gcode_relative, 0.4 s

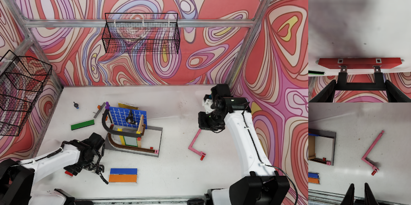R 280 -275 220, 28 18 -94, -1 -98 -19, 13. L 203 317 48, 24 57 -79, -92 39 0, 75. Camera -120 -59 872, 64 -1 -77, -1 -100 0

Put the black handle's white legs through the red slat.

T1 G91 G1 X0.0 Y0.0 Z0.0 A0.0 B0.0 C0.0 S13.9
T2 G91 G1 X5.1 Y3.5 Z11.4 A0.0 B-0.5 C0.7 S33.9
